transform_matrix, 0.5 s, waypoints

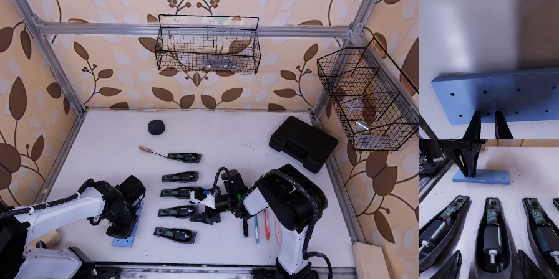R 215 -10 34, -5 92 -40, 100 5 -2, 59. L 147 202 24, -1 0 -100, 99 -15 -1, 13. Camera -146 -72 862, 64 1 -77, 1 -100 0
right matrix: -0.006 0.999 -0.053 0.215 0.400 0.051 0.915 -0.010 0.917 -0.016 -0.399 0.034; gripper: 0.059
left matrix: 0.152 0.988 -0.012 0.147 0.988 -0.152 0.002 0.202 0.000 -0.012 -1.000 0.024; gripper: 0.013

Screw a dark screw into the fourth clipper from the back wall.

right matrix: -0.001 1.000 -0.020 0.218 0.415 0.019 0.910 -0.012 0.910 -0.008 -0.415 0.031; gripper: 0.060
left matrix: 0.140 0.990 -0.007 0.147 0.990 -0.140 -0.001 0.202 -0.002 -0.007 -1.000 0.023
